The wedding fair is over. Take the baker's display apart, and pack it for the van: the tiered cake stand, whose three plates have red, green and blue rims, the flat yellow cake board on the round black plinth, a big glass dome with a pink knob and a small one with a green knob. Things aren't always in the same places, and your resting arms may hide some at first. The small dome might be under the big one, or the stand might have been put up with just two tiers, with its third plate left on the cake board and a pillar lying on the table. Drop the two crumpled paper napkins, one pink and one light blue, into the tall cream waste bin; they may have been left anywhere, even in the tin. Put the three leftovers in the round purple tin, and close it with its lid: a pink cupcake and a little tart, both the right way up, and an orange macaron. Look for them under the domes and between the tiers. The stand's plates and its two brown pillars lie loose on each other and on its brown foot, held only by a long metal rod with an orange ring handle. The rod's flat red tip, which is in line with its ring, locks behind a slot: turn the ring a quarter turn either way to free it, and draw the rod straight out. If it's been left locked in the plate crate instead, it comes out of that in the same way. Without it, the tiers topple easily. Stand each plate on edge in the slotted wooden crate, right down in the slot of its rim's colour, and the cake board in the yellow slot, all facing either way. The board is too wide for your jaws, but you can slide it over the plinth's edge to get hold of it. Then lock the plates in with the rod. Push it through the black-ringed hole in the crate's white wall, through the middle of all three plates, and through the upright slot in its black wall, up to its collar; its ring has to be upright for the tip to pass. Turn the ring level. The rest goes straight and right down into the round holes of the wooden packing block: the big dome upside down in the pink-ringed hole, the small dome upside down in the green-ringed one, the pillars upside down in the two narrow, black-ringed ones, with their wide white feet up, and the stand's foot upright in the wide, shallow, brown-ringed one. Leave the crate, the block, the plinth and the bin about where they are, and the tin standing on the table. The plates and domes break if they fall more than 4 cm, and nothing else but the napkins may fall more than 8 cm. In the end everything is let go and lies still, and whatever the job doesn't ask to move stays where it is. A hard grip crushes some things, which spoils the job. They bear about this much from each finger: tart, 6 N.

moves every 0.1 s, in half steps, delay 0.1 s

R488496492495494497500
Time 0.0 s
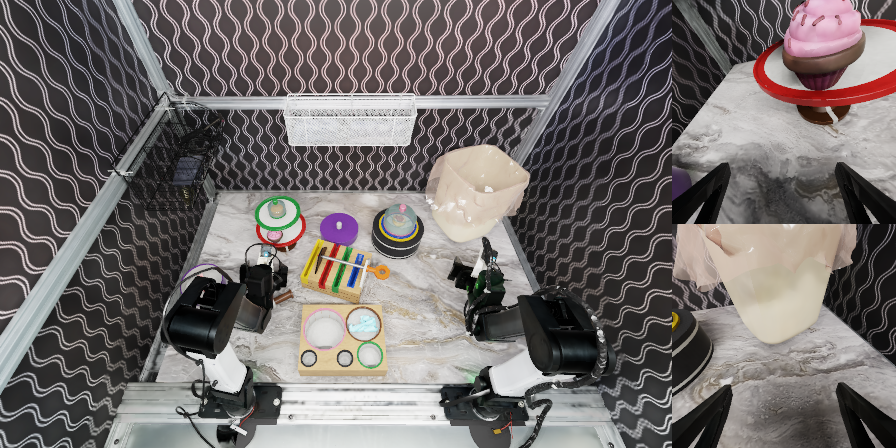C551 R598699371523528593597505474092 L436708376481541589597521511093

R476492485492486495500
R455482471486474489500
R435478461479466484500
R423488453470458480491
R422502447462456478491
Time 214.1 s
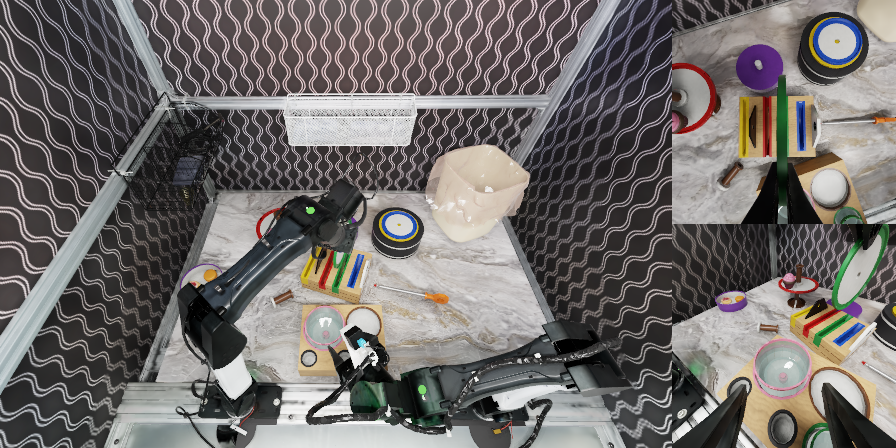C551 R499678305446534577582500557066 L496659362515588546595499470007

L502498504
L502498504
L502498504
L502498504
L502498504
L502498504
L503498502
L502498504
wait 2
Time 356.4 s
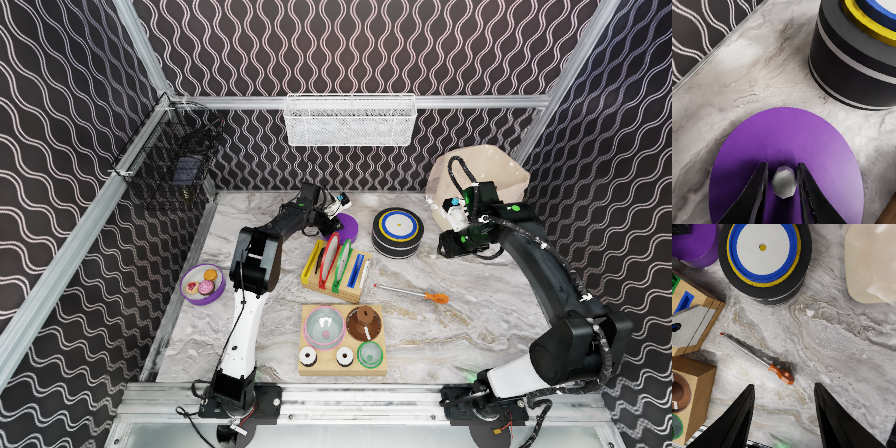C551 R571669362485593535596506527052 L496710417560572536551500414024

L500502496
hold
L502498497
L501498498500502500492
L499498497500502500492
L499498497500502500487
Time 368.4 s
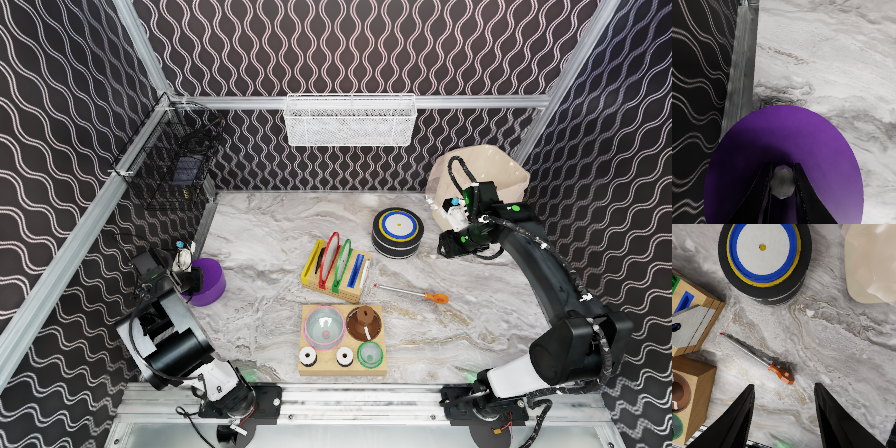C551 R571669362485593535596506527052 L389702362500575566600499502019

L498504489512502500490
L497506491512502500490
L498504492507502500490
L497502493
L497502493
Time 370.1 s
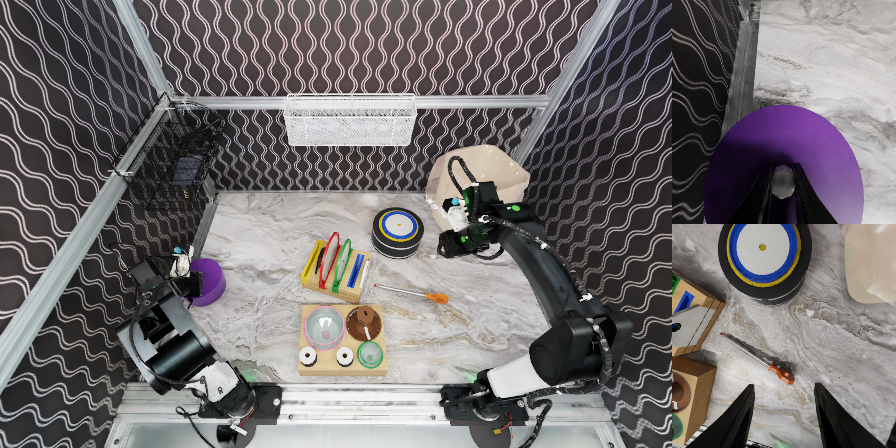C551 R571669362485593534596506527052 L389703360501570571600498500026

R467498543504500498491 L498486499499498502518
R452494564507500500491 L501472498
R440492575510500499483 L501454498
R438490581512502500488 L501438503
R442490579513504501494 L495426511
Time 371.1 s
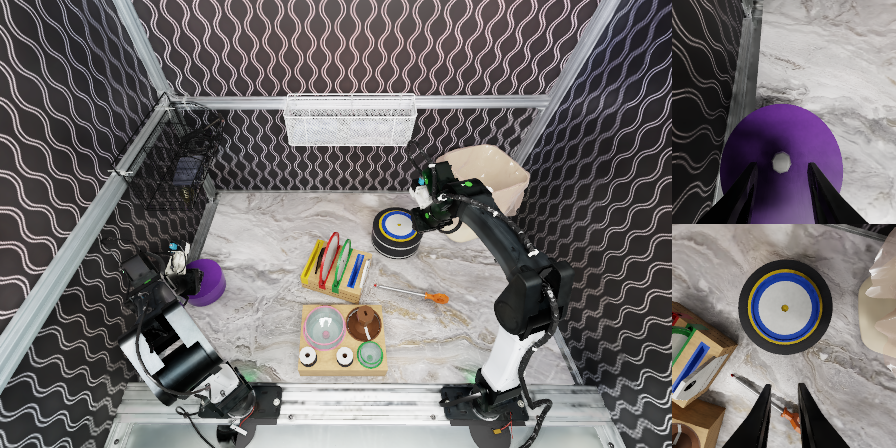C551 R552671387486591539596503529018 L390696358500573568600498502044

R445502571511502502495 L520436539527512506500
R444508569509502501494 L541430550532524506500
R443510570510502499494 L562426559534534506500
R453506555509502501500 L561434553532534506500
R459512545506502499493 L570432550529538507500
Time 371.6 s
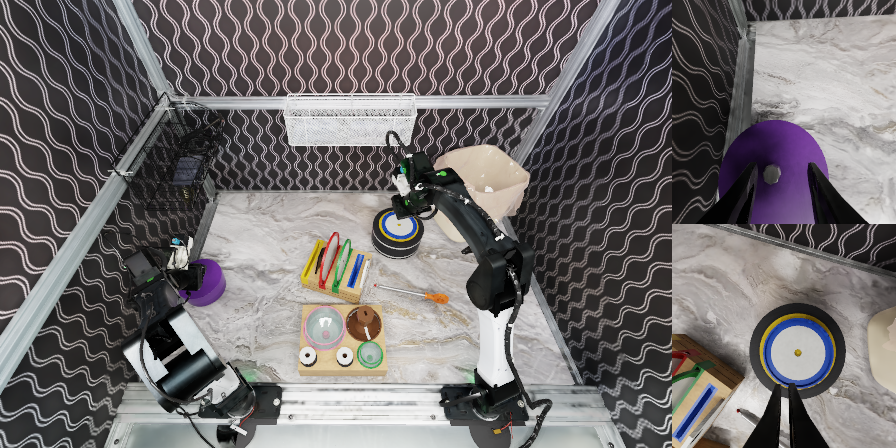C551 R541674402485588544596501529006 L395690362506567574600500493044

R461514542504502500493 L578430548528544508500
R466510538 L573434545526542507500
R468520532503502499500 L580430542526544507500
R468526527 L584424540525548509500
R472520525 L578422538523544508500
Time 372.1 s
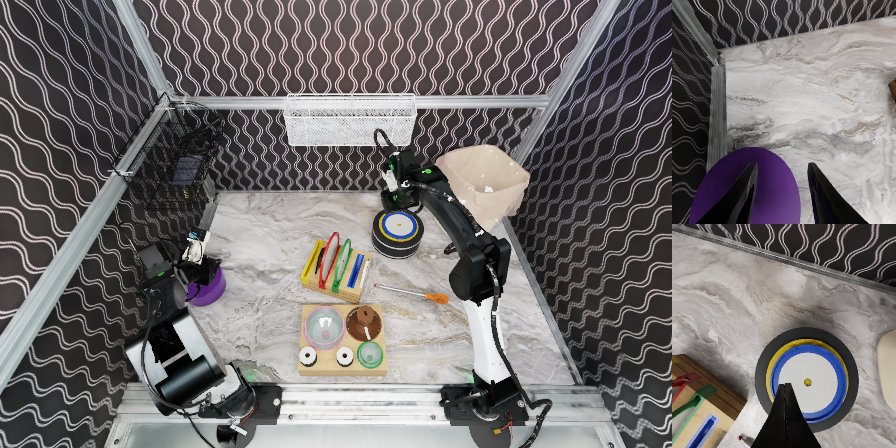C551 R536677409485587547596501529000 L407687367519563575596503473044

R474524521501502498500 L584418535523546508500
R476528515 L589422531522548507500
R479524515 L585430526521544504500
R480526513503500499500 L590430522519546503500
R483528508 L594432520517548504500
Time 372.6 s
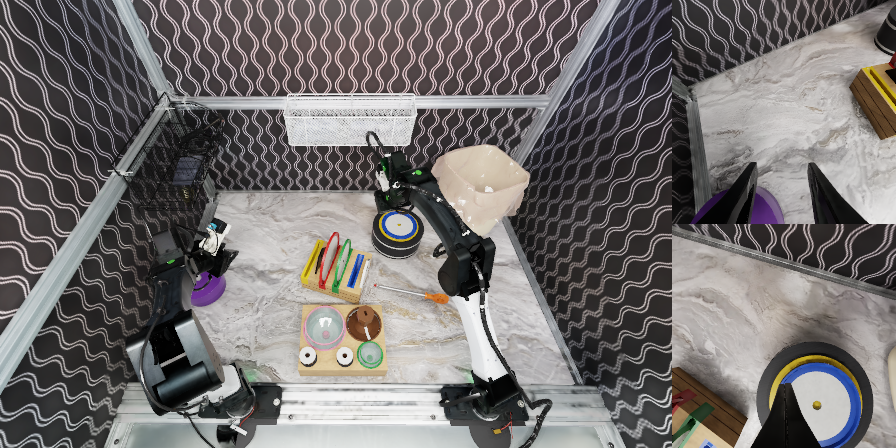C551 R533682413486587547596500529000 L419681371534561572587509451044

R486526507 L588434519517544504500
R485528509 L595436516516546501500
R484530511508500503500 L598446511511548498500
R485528509508500503500 L591448511509544497500
R485498509509500504500 L595448511509546497500
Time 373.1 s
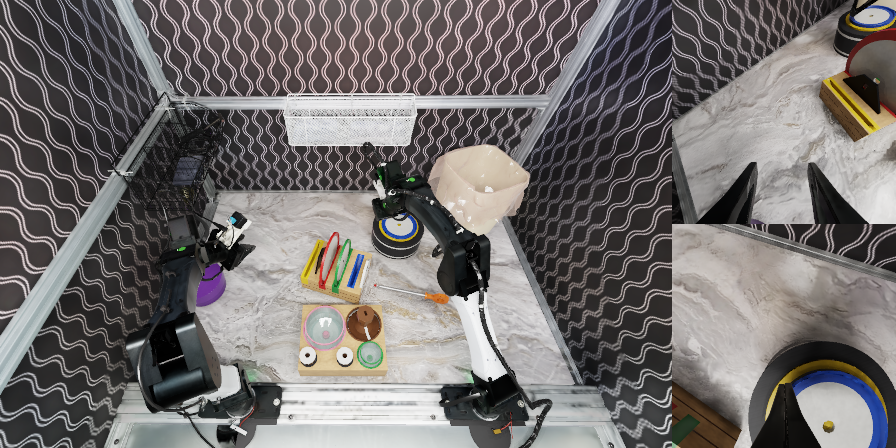C551 R532694413488589544596499529000 L434675373549560564572514432044

R485474509511500505500 L599452505508548495500
R488470507509500504500 L595456504506544494500
R490472505509500504500 L598456503504546493500
R488472504509500504500 L600456503501548491500
R488472504509502504500 L587458501501540491500
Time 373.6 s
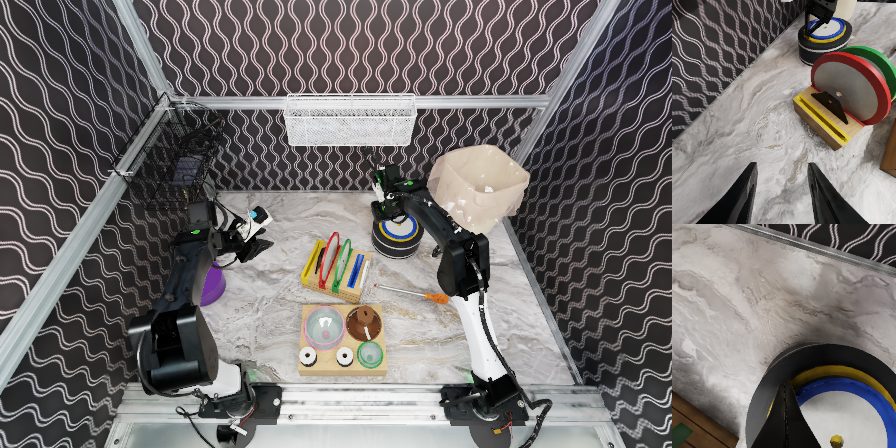C551 R532694414487588545596499529000 L449671375561561550553515416044

R490474501508502503500 L583462501500538488500
R493474500506500502500 L579466499498538489500
R497478501 L580468509494538487500
R502486501 L576472511494538484500
R503494502 L560478515489530484500
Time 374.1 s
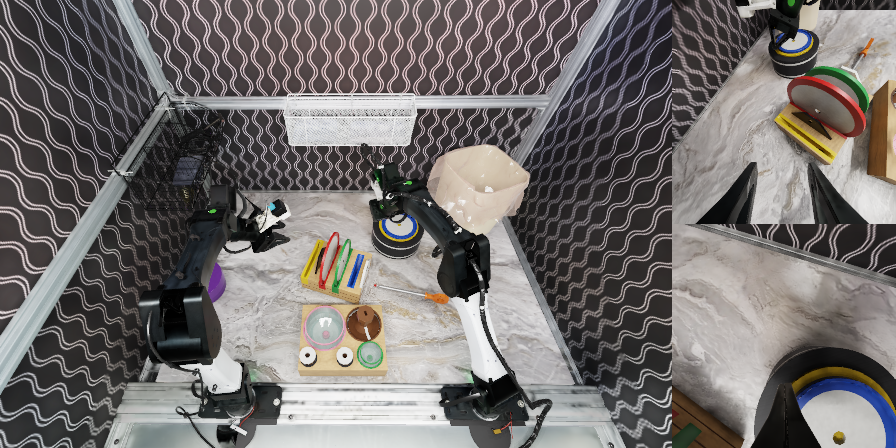C551 R530691414486587548596499529000 L460670378570563534536511407044

L550480515489526484500
R503504499 L540478512491520485500
R503504499 L536478507494516484500
R503504499 L531478503495514485500
L528476508495512485500
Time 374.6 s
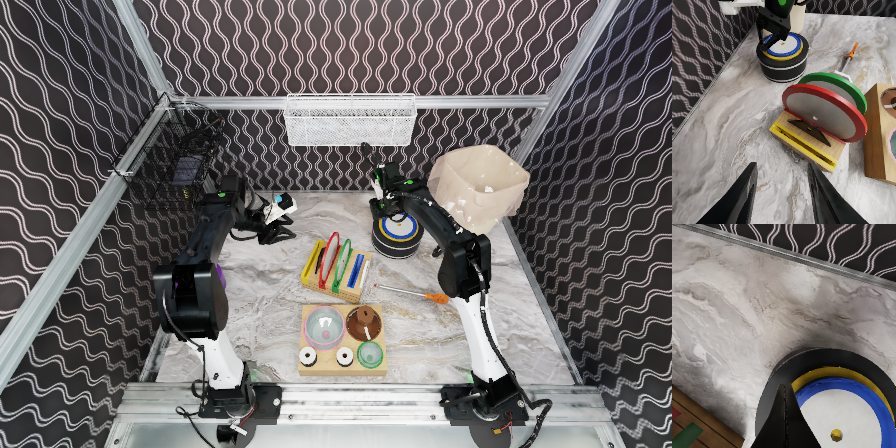C551 R530691414486586549596499529000 L463671381574563524529503404044

R503504499 L527478513495512485500
L527478513495510485500
L527480510495510485500
L526476505497510486500
L525474502500508486500
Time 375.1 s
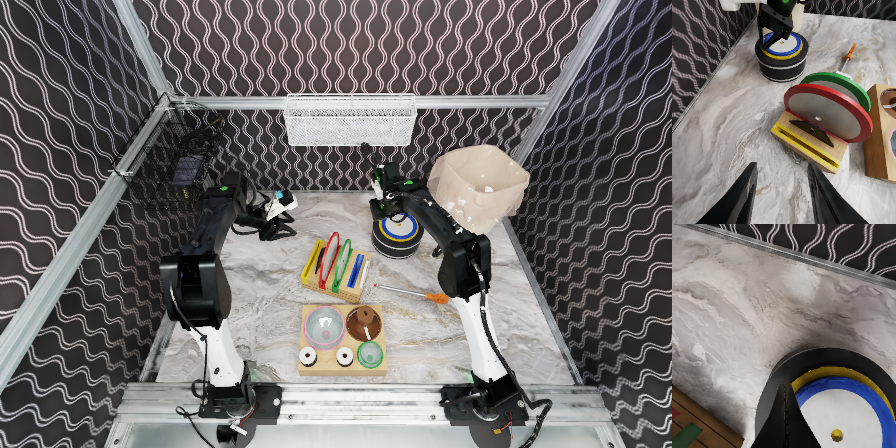C551 R530691414486586548596499529000 L463673384574564520527500404044

L525472497500508486500
L525472497501508487500
L525472497501508487500
L526472500503506485500
L523476501501506487500
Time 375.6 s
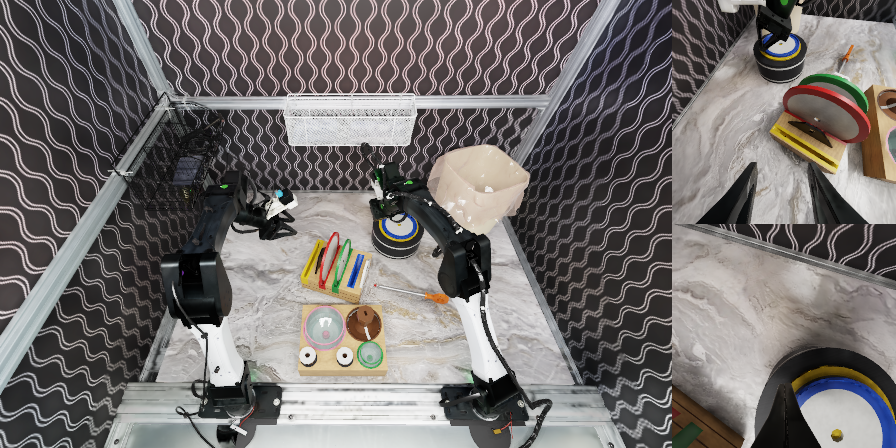C551 R530691414486587548596499529000 L464671384576562520526499403044

L518486498499504490500
L512492500499502494500
L506498499
hold
hold
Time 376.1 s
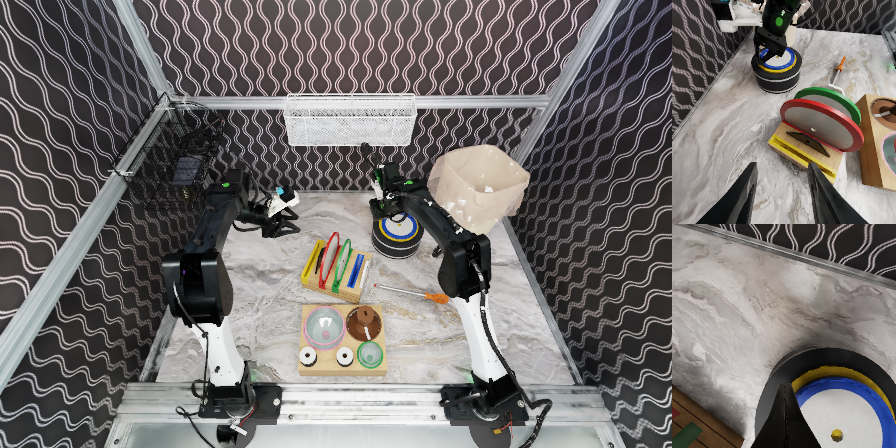C551 R530691414486587548596499529000 L466669384579558518523499403044

hold
hold
R502506497
R503514495
R504516493
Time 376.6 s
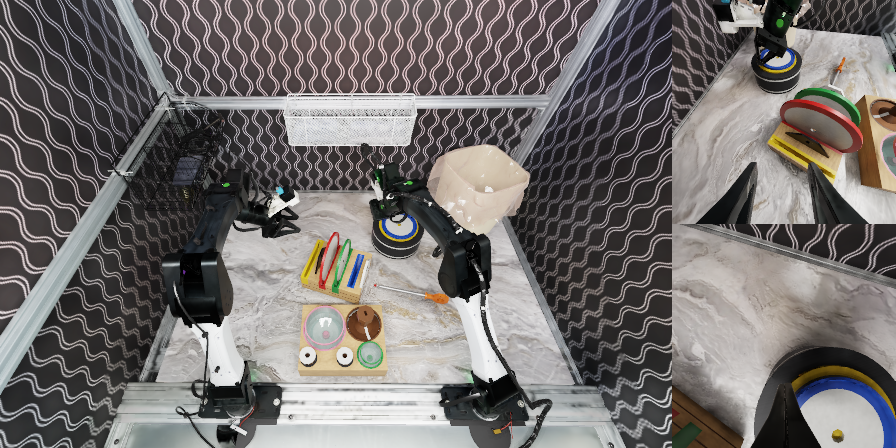C551 R531693413487587547596499529000 L466669384579558518524498403044

R503510499
R500506504505500503500
R496506507505500503500
R496506507
R497504505
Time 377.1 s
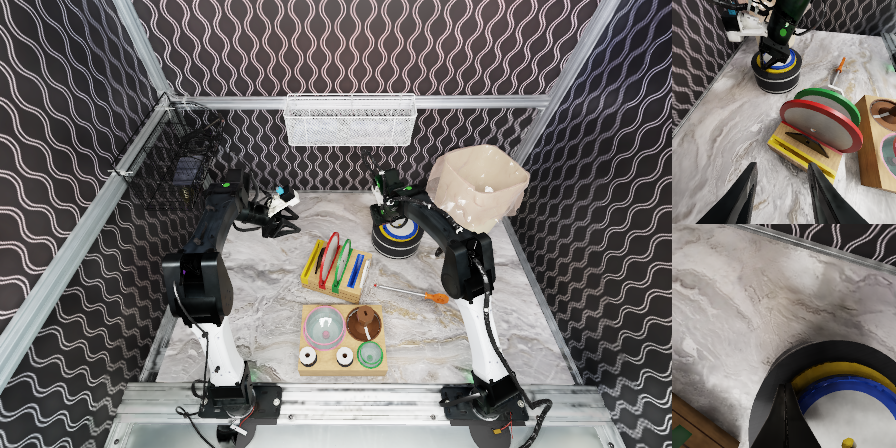C551 R531696413486587548596499529000 L466669384579558518524498403044

hold
hold
hold
hold
R505504496
R513504491
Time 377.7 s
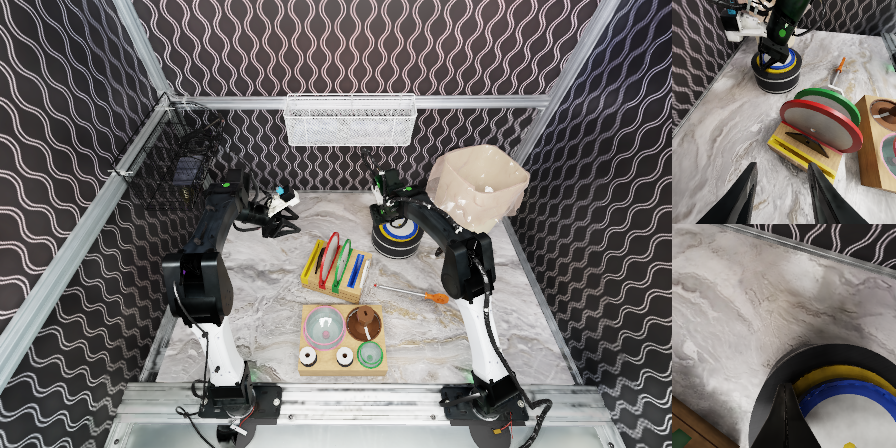C551 R531696413486586549596499529000 L466669384579558518524498403044

R519504489
R526504488
R530504491
R533504490
R531504489
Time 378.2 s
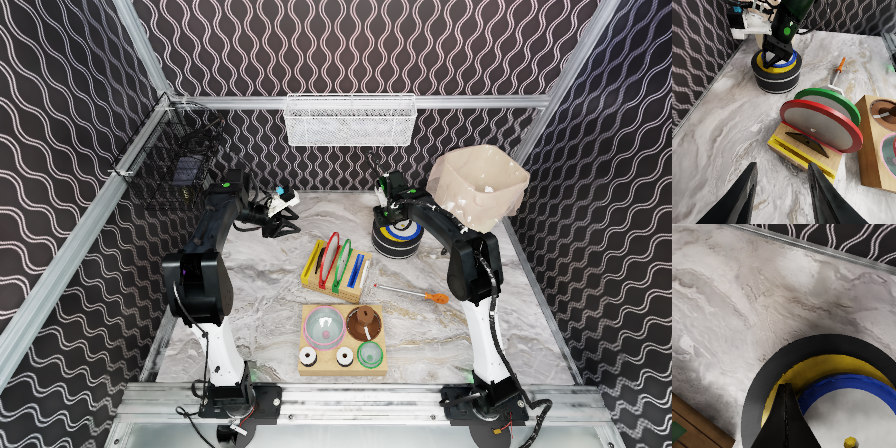C551 R534696411486586549596500529000 L466669384579558518524498403044

R528504490
R520504494
R518504495
R518504495
R520504491
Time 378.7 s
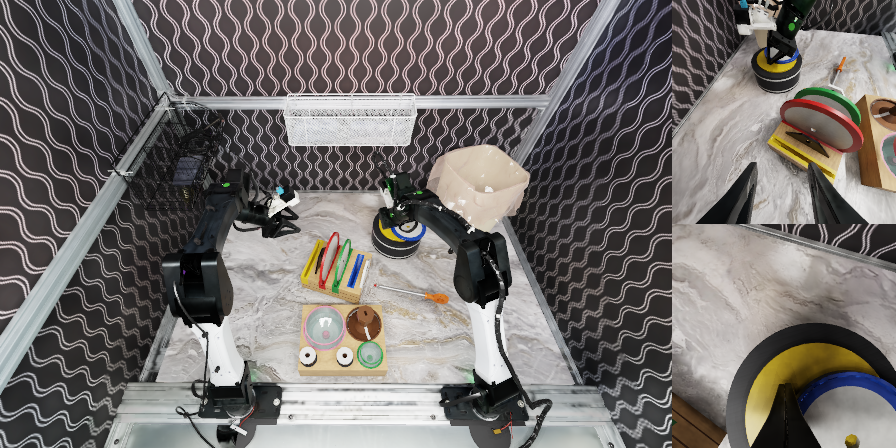C551 R538696410485586549596500529000 L466669384579559518524498403044

R523504491
R523504494
R523504494
R517504496
R511504498
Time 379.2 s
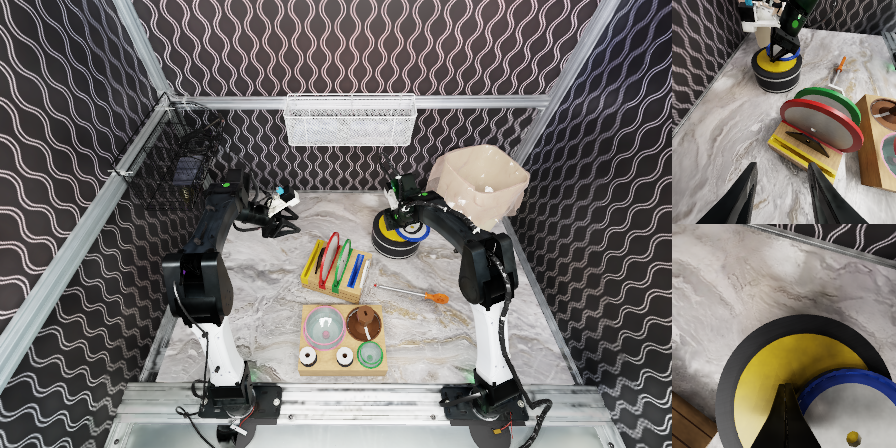C551 R541696408486586549596500529000 L466669384579559518524498403044

R507504497
R504504498
R504504498
R504504498
R504504498
R504502498
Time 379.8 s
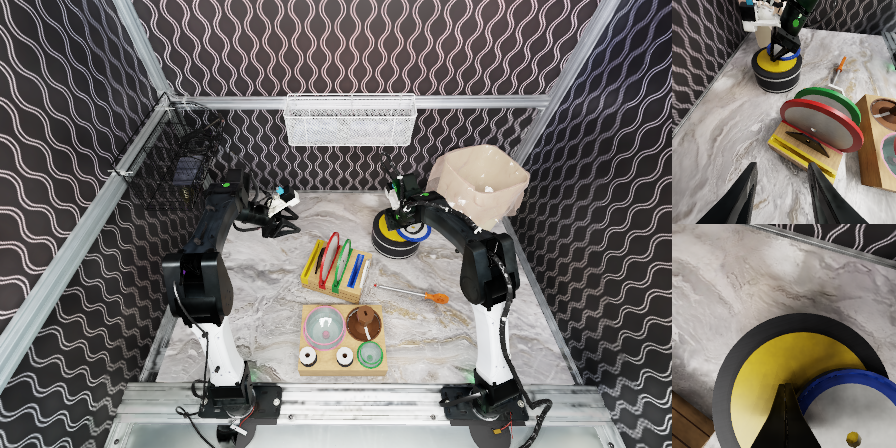C551 R542696408485586549596500529000 L466669384579559518524498403044

R504502498
R504502498
R504502498
R504502498
R502502497
R502502497
R502502497
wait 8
R494488501
R488476504
R484452506
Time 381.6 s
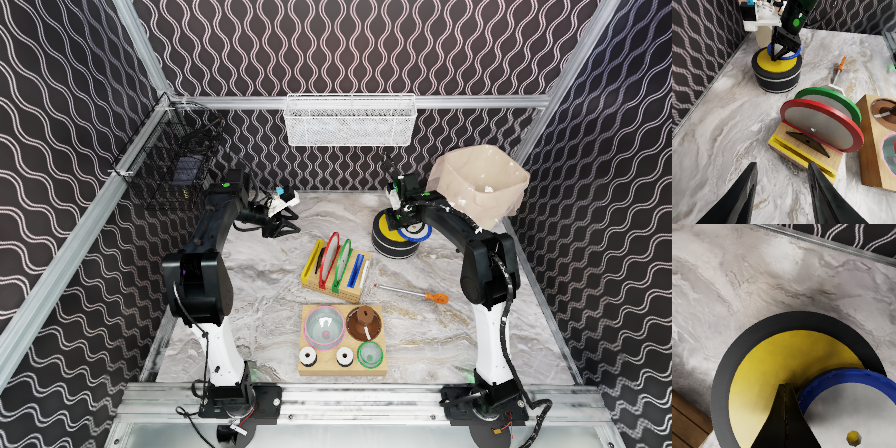C551 R543695407486587547596500529000 L466669384579559518524498403044

R476432515
R478426516
R481438511
R484464502498498499500
R488480500
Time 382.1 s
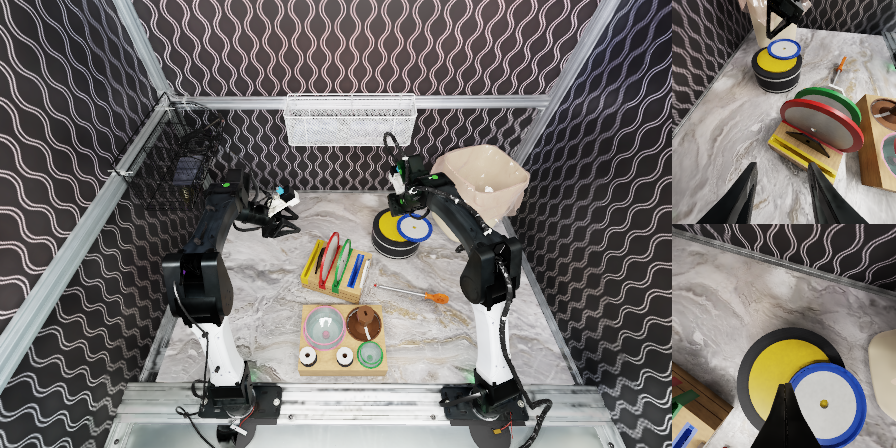C551 R542677409486585551596499528000 L466669384579559518524498403044

R495492497503492495500
R498490499510488495500
R509490497523480491514
R517466499537474491506
R522446507551468490505
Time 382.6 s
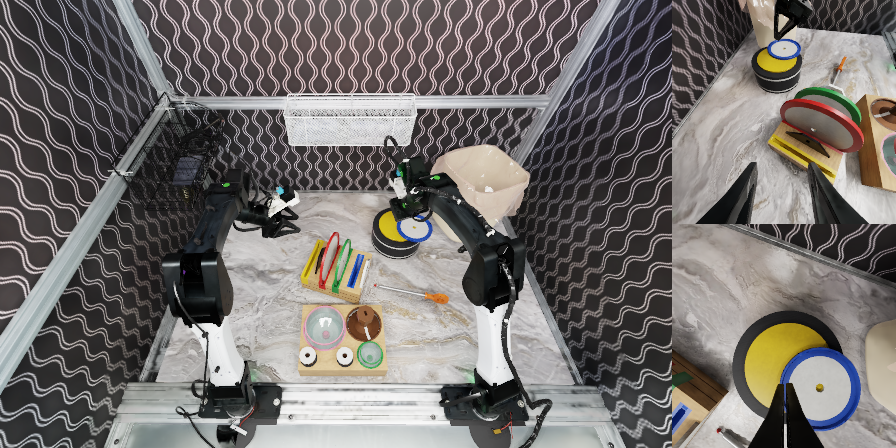C551 R546681402488588546593494536008 L466669384579559518524498403044

R527436520562466492500
R528446527565464492505
R525458528566462490505
R519462529566460490506
R514460526566458490500
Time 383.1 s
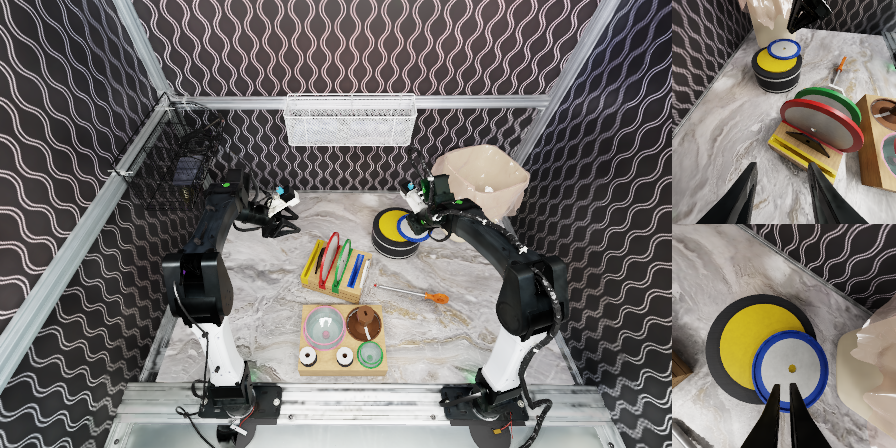C551 R557682397486577562583475550010 L466669384579559518524498403044

R514452526568456491505
R514450523569456490500
R513450520569454490505
R511452519570454488500
R511452516570452488500
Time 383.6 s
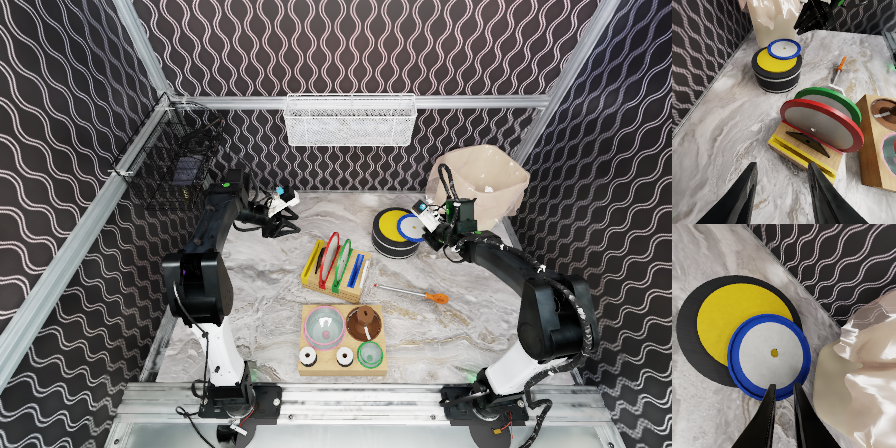C551 R567685394476562575568455558017 L466669384579559518524498403044

R510452514570452488500
R510452511568452487506
R507450507569452485506
R508452503570450483506
R507458500570450483500
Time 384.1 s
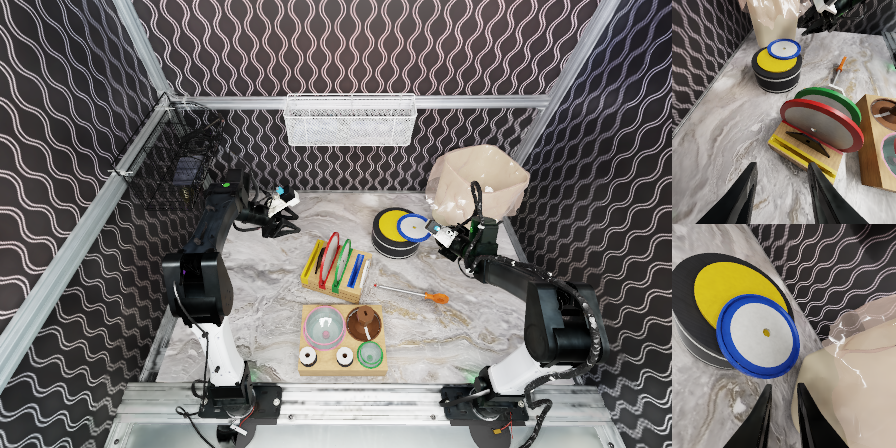C551 R576688392463543582551436557023 L466669384579559518524498403044

R507468497569450482505
R506482494564450482500
R505490489561448480505
R506488487561448480500
R504490483562448478505
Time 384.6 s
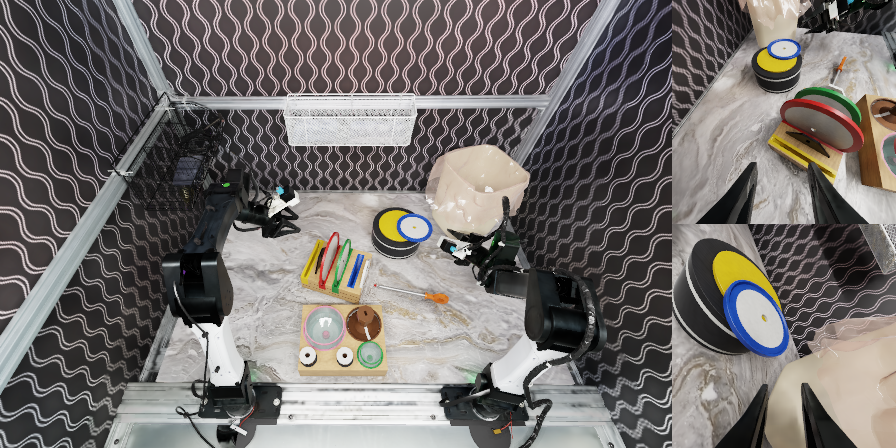C551 R584690391448524582533417545030 L466669384579559518524498403044

R503496481560450477500
R501502477559450479500
R501504477557450477500
R499504480557450477500
R497500486560452477500
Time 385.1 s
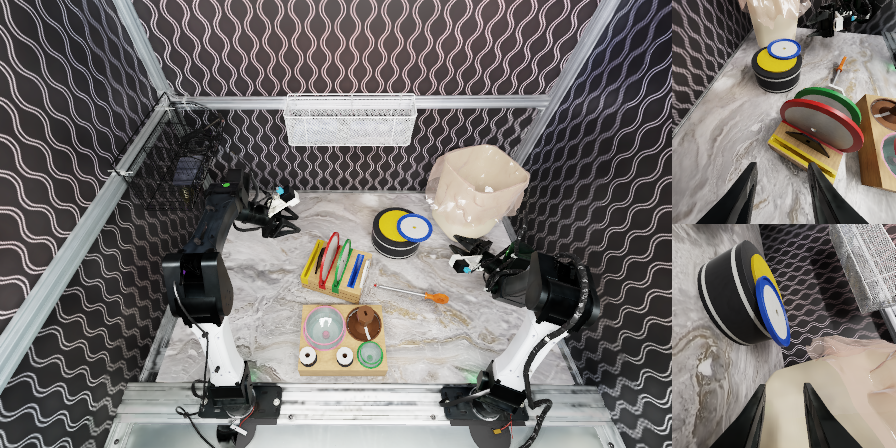C551 R589695388432510572516405528033 L466669384579559518524498403044

R491500492555456478500
R483504494549460479500
R473502497540468483500
R469504504530474486500
R464506508520482491500
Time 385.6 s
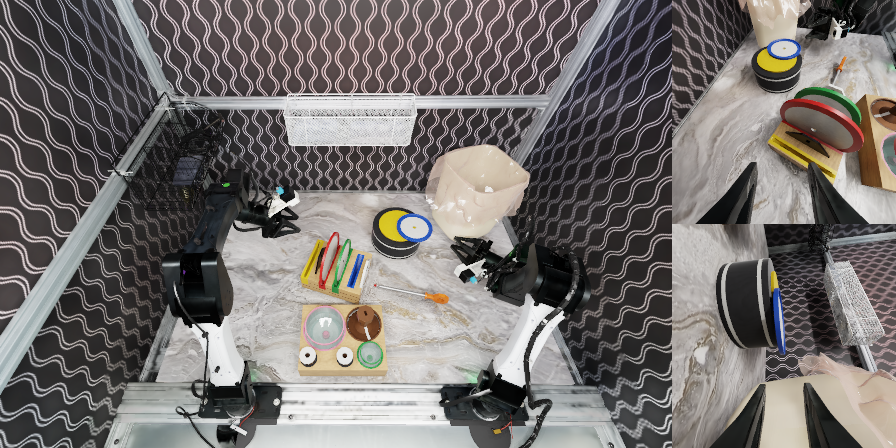C551 R589695390420501560504400506033 L466669384579559518524498403044

R462506511513486494500
R459510512509490497500
R466512512507492497500
R472512513506494499500
R478512516506496499500
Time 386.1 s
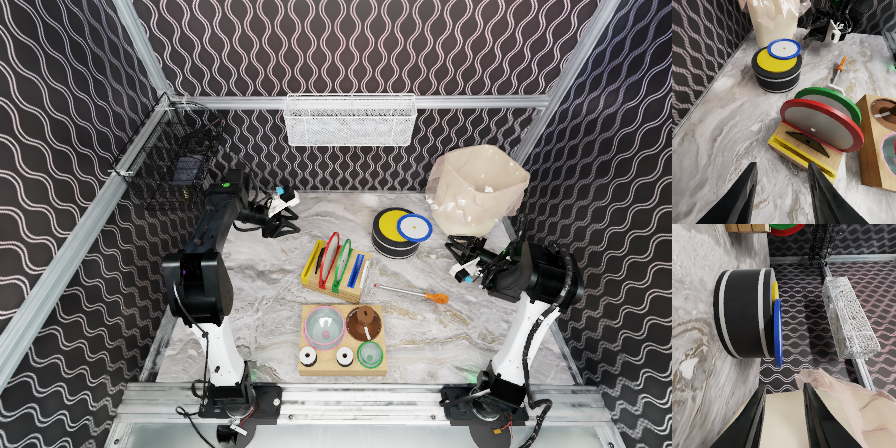C551 R584695391417500556501400502033 L466669384579559518524498403044

R476512518506496499500
R476512515
R481512511
R485512509
R488512507
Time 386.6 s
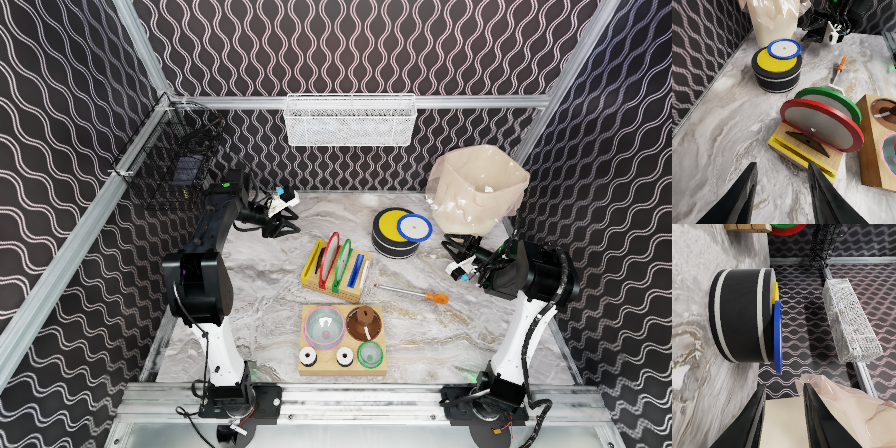C551 R582695392417500556501400501033 L466669384579559518524498403044

R488510507
R488510507
R488510507
R490510505
R493504503
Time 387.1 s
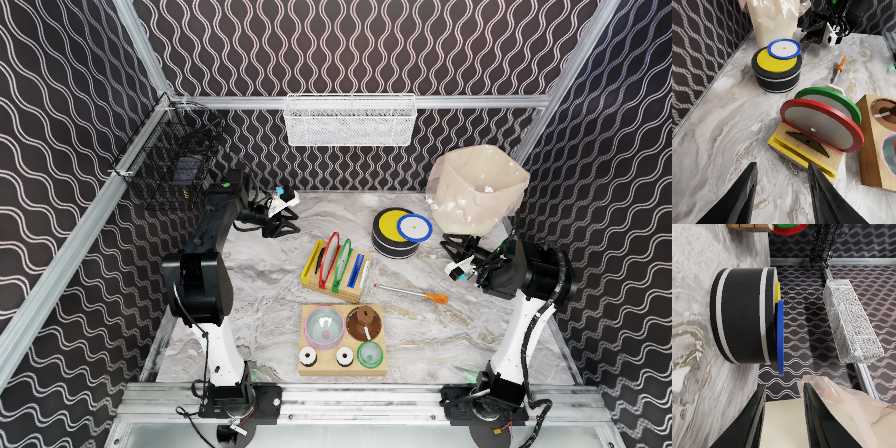C551 R581696393417499555501400500033 L466669384579559518524498403044

hold
hold
hold
hold
hold
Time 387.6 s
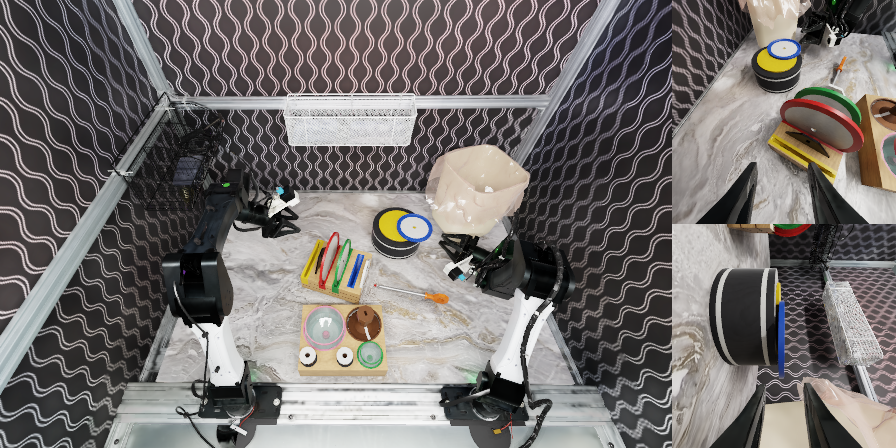C551 R581696394416499555501400499033 L466669384579559518524498403044

R493502503
R486504507
R473504516
R468506520
R475504517
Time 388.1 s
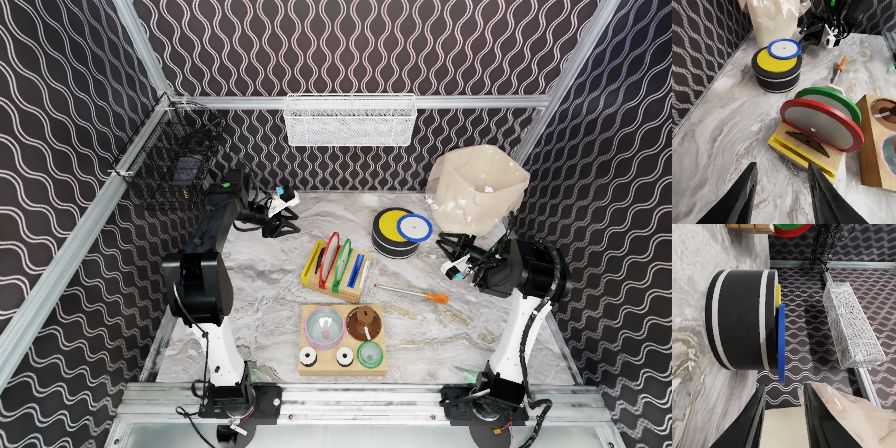C551 R577696395416499554501400498033 L466669384579559518524498403044

R480506516
R485506516
R485506516
R486508515
R487508513
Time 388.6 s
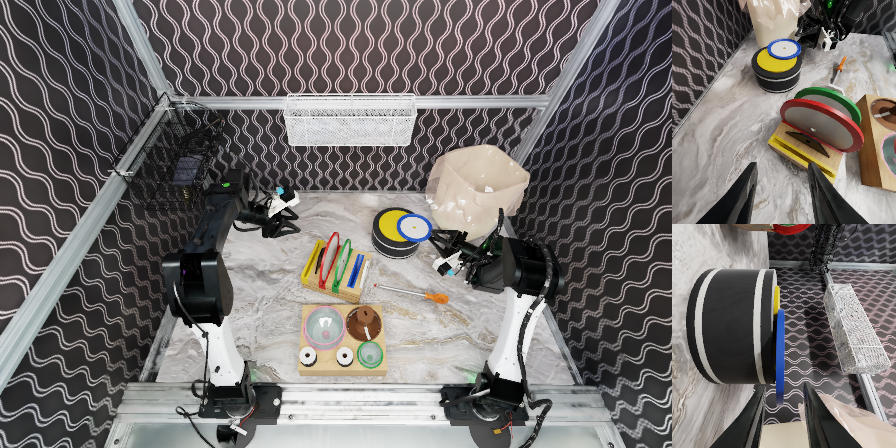C551 R572696398416498554501400498033 L466669384579559518524498403044

R489508514
R487508513
R491506511
R496508507
R500508504
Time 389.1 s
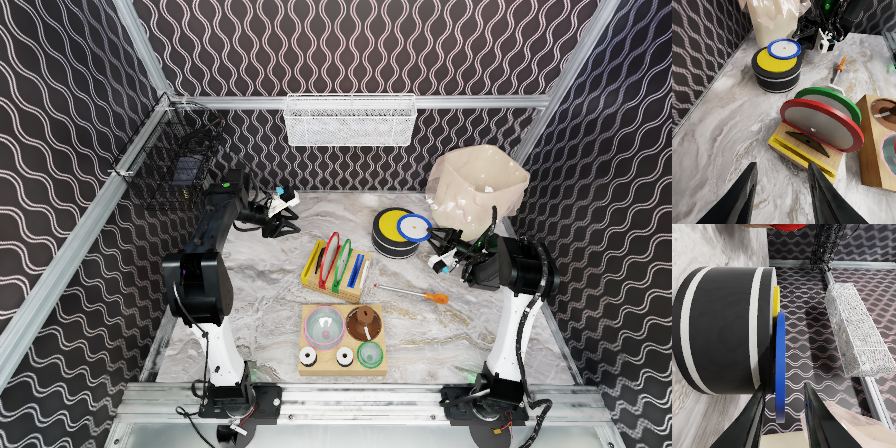C551 R570696400416498554501400498033 L466669384579559518524498403044

R501506503
R502506501
R502506501
R500504500
hold
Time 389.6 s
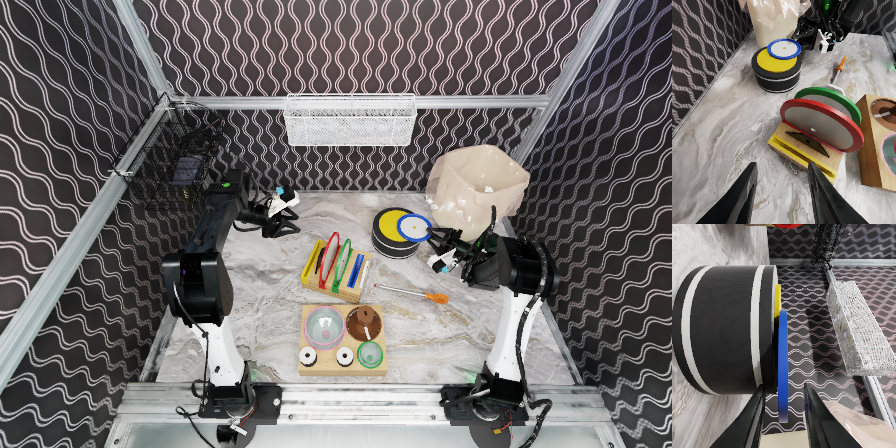C551 R570697400416499555501400500033 L466669384579559518524498403044

hold
hold
hold
hold
R500498500502500501480
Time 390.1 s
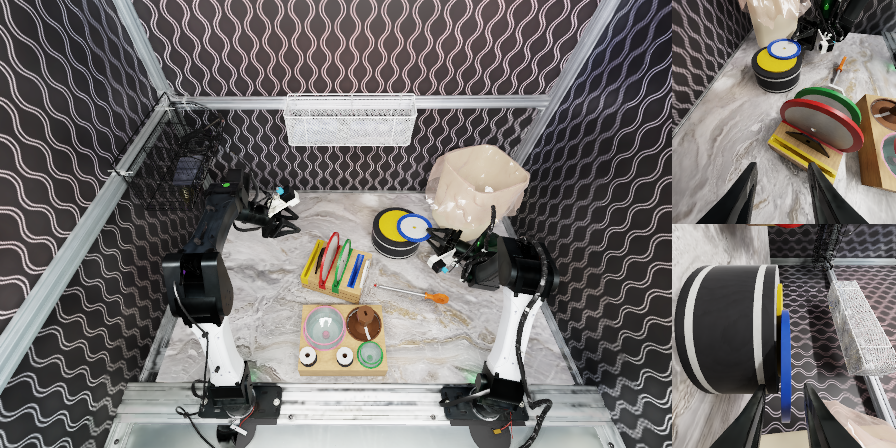C551 R570697400416499555501400500033 L466669384579559518524498403044

R500498500502500501480
R500498500502500501489
hold
hold
hold
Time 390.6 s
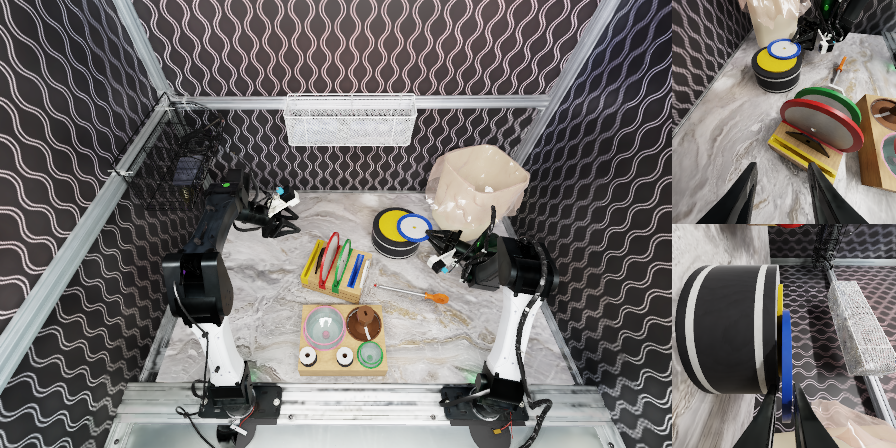C551 R570697400416499555501400499014 L466669384579559518524498403044

R500498500499500502485
R500500500499500502486
R500500500500500500494
R500500500500500500494
R500500500500500500494
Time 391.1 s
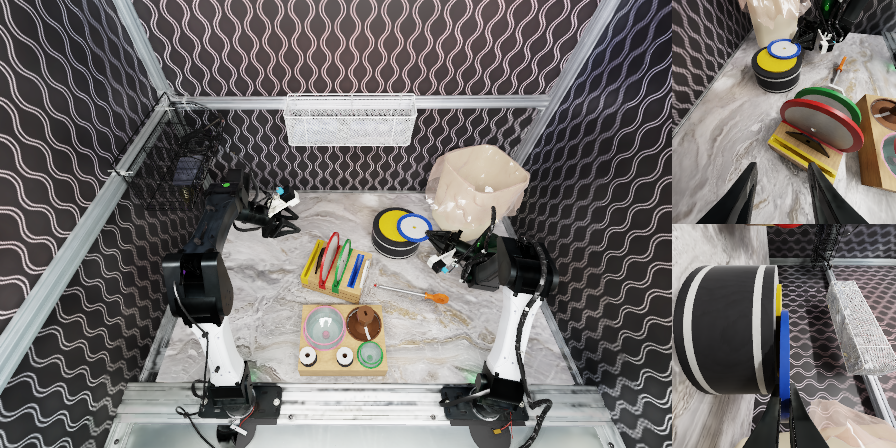C551 R570697400416499555501400499006 L466669384579559518524498403044

R500494504
R499488509503500499494
R499484513
R499480513504500500494
R498474506500500500494
R499468502
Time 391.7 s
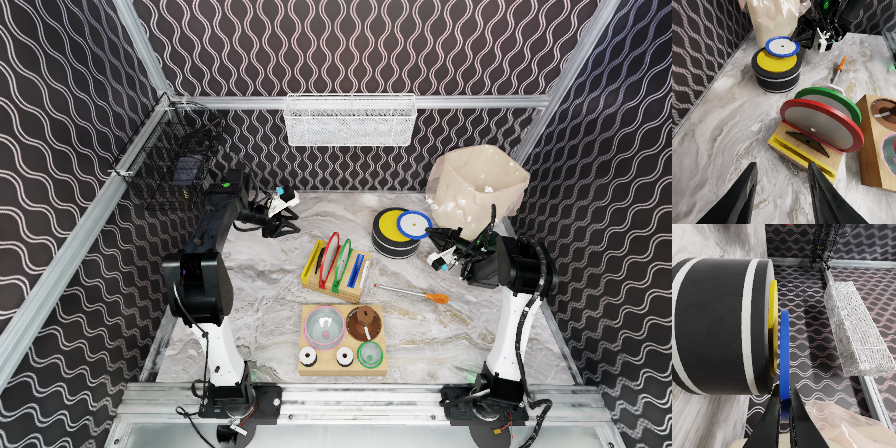C551 R570695402416497555501400497006 L466669384579559518524498403044

R499454490496502500494
R499432483
R496412466
R493412452504500500494
R487420442
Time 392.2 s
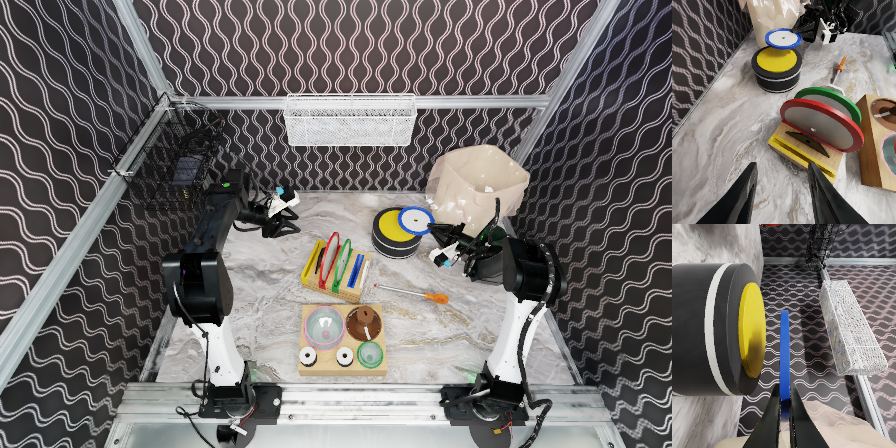C551 R569686399417498555502400499006 L466669384579559518524498403044

R483418437503500502494
R480416435503500502494
R476418434503500502494
R470426436502500504494
R467434436
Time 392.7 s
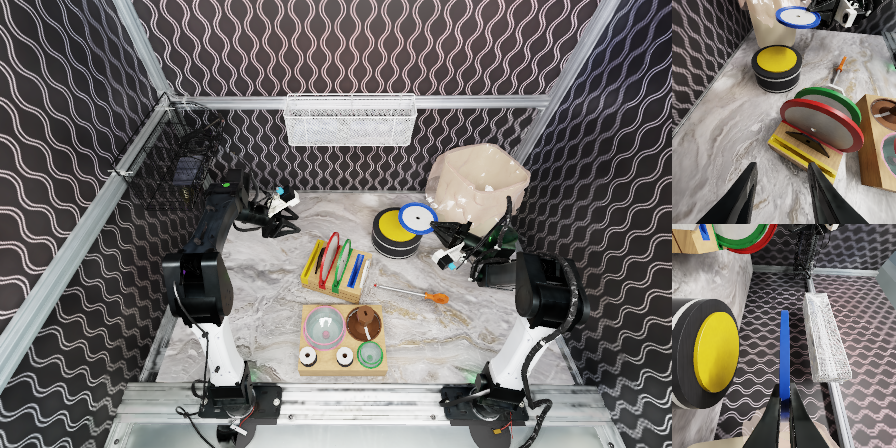C551 R565670387416495554502400494006 L466669384579559518524498403044

R465442437
R465446440498502503494
R461452442
R460460443498504503494
R455466445496506502494
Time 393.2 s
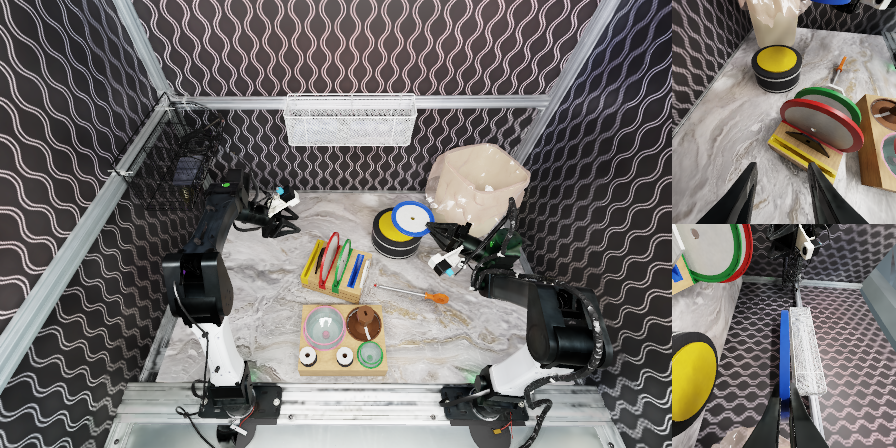C551 R556658376415492552504400491006 L466669384579559518524498403044

R452468445496506502494
R450474449495510497494
R449480453494512487494
R451494461493518474494
R454504468491522463494
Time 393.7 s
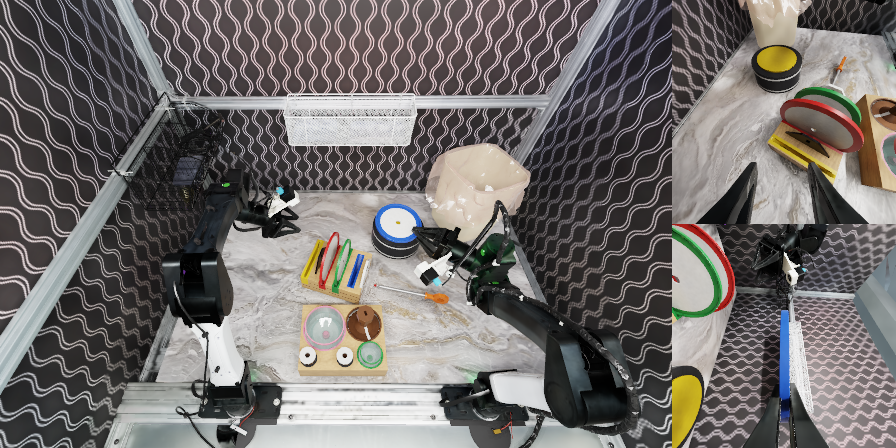C551 R543650364415494552502400491006 L466669384579559518524498403044

R464508482492524454494
R474508488494526451494
R485516493494526451494
R488520492494524451494
R493516493495522452494
